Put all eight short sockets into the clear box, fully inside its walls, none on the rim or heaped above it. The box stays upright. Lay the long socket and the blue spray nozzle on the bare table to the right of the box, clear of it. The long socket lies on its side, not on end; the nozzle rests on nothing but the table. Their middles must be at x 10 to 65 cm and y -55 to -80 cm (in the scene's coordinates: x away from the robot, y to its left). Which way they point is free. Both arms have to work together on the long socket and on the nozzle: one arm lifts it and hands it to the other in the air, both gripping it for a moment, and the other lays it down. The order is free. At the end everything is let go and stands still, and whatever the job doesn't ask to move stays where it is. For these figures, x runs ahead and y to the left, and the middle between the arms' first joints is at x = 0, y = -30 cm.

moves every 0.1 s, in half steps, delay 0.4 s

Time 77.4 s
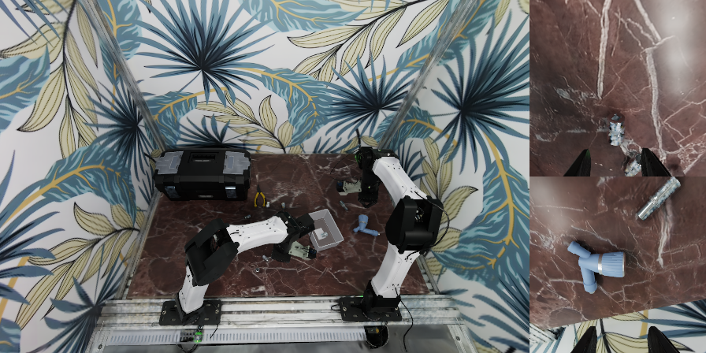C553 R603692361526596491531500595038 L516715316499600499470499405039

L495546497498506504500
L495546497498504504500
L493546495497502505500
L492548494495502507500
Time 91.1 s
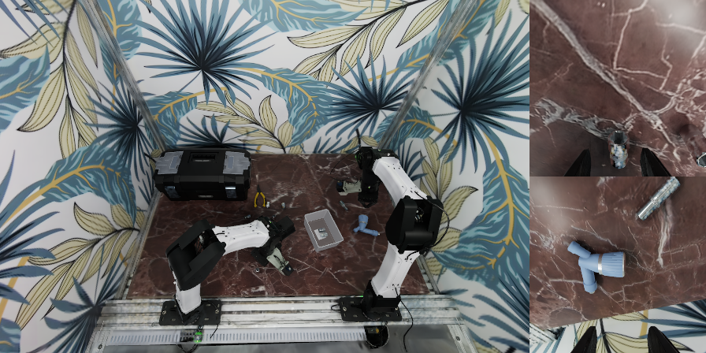C553 R603692361526596491531500595038 L501720315499600500430499429039

L496510498
L496510498501496502493
L495510497501496502493
L496508498501498502486
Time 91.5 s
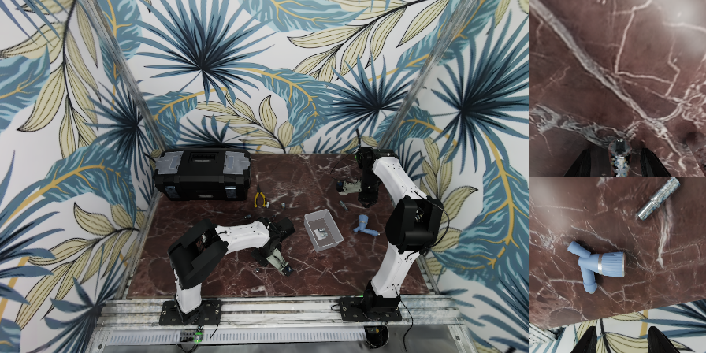C553 R603692361526596491531500595038 L501722315499600500430499428039

L497504500501498502486
L498502501501500502486
L498500501501500502487
L498500501501500502489
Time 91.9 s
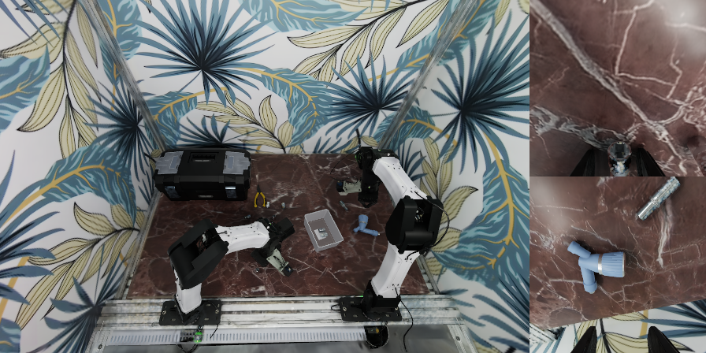C553 R603692361526596491531500595038 L501723315499600500431499428031

L498500501501500502491
L498500501501500502495
L498500501501500502495
L498500501501500502494
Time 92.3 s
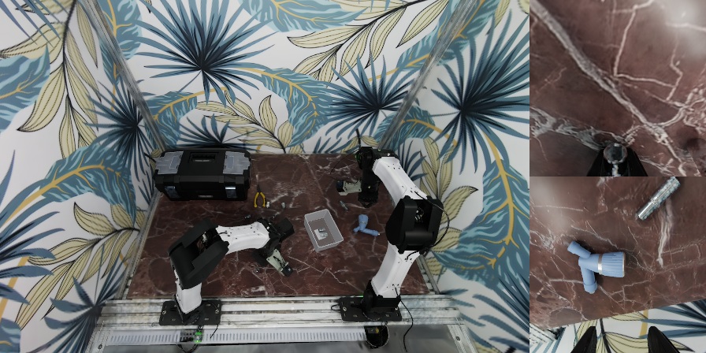C553 R603692361526596491531500595038 L501723315499600500431499427015

hold
hold
hold
L507456505503494497490
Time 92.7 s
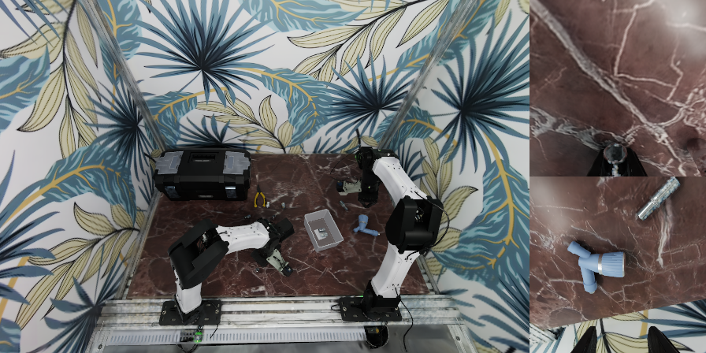C553 R603692361526596491531500595038 L501723315499600500432499427015

L516412510506488495490
L537378521509476489490
L556356529513468481490
L566358531512462480490
L566370528510460481490
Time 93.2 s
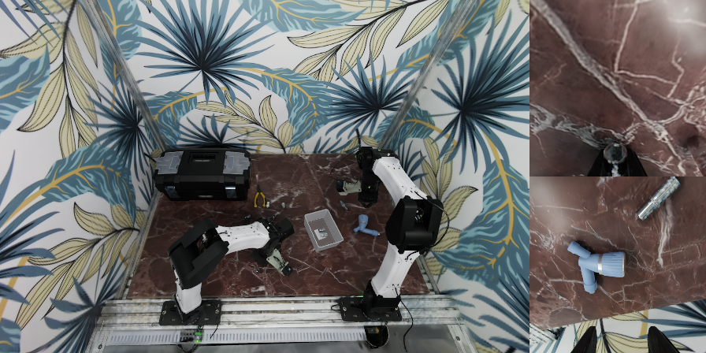C553 R603692361526596491531500595038 L501721316497600501433499425015

L565398526507462484490
L563428525502466487490
L559454523501468492490
L563470528501470492490
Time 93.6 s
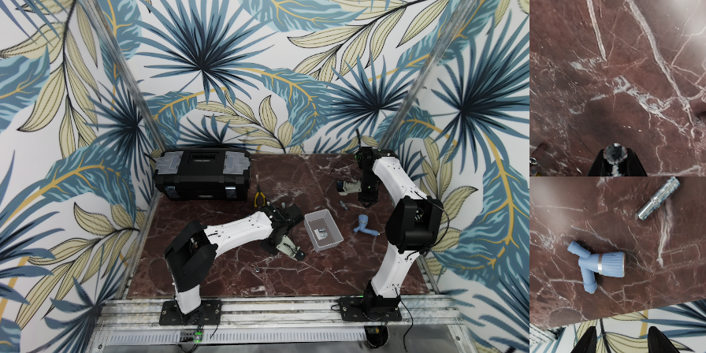C553 R603692361526596491531500595038 L511703322507599509445511417015

L571474531504472486490
L578476536504472483490
L581486539504472483490
L585492541504472480490
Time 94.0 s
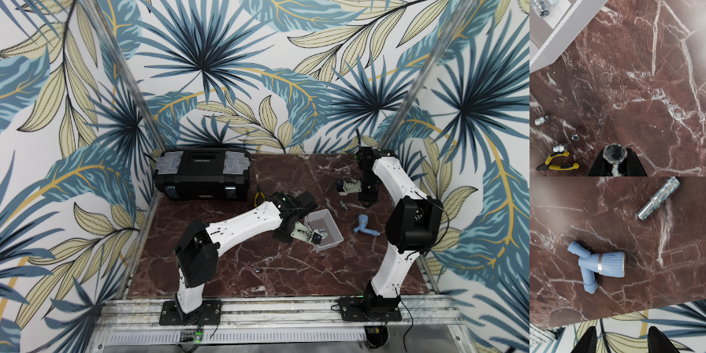C553 R603692361526596491531500595038 L523692329512598515462518409015

L583498539504474480490
L583506539506474479490
L586512540507474478490
L589514540508474475490
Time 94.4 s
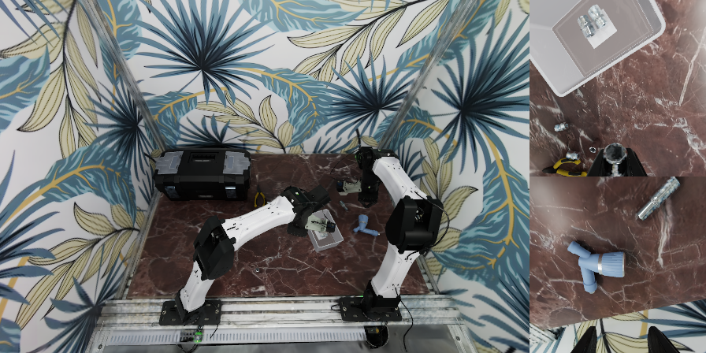C553 R603692361526596491531500595038 L534691335516597518475522406015

L587524541508474472490
L585530541508474472490
L579530538508474472490
L571528534509478471490
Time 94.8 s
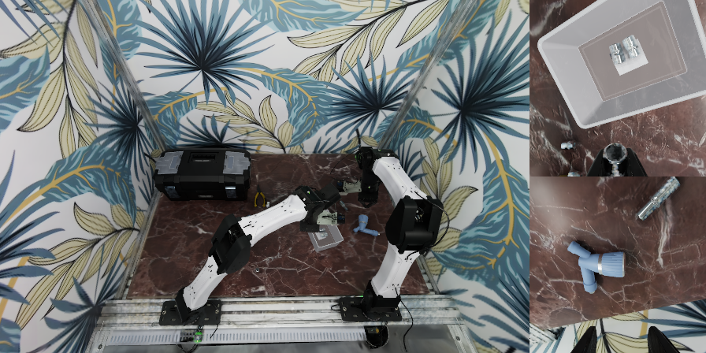C553 R603692361526596491531500595038 L546697342519596522490524404015

L560522525511480472490
L551516520509484474490
L543510516509488479490
L537510513507492481490
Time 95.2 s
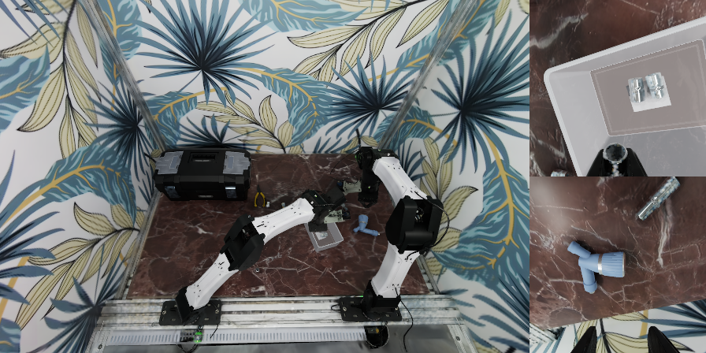C553 R603692361526596491531500595038 L553705346521594526503526403015

L532512510507492484490
L529514507505494485490
L529506507505496485490
L529498507507498486490
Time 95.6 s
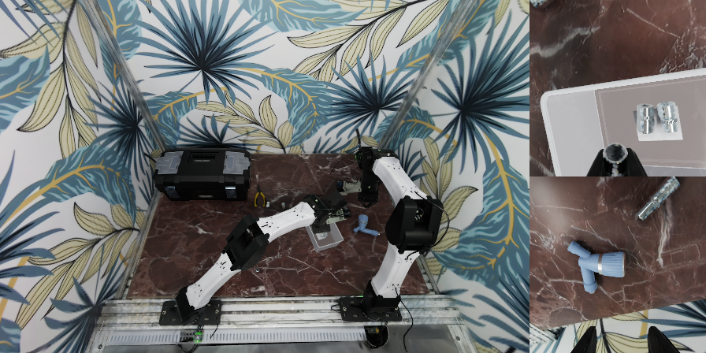C553 R603692361526596491531500595038 L557710348526592530513527405015

L525500505507498486490
L524502503505496488490
L523506502505496488490
L525494505505498488490
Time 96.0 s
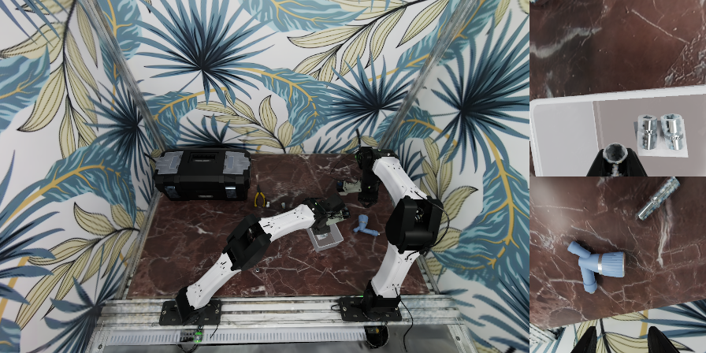C553 R603692361526596491531500595038 L558714349527591531517527405015

L524490503507500489490
L522486505507500489514
L521488503505500490512
L520486502505500490510
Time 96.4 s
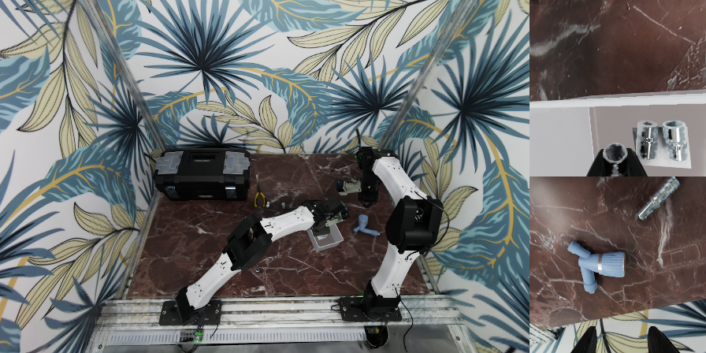C553 R603692361526596491531500595038 L558716349528591532519527406015

L520484502505502490500
L517486501505502493500
L511488501
L507488502
